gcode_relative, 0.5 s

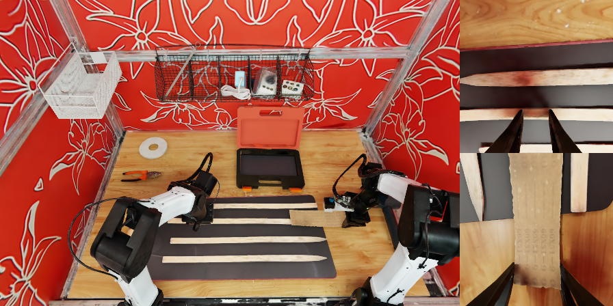R 294 -327 21, 2 24 -97, 100 -7 0, 58. L 294 179 20, 20 0 -98, -2 -100 -1, 37. Camera -124 69 875, 65 0 -76, -1 -100 -1

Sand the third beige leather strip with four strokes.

T1 G91 G1 X-0.1 Y-1.0 Z30.3 A0.0 B0.1 C0.2 S41.8
T2 G91 G1 X0.0 Y0.0 Z0.0 A0.0 B0.0 C0.0 S37.0
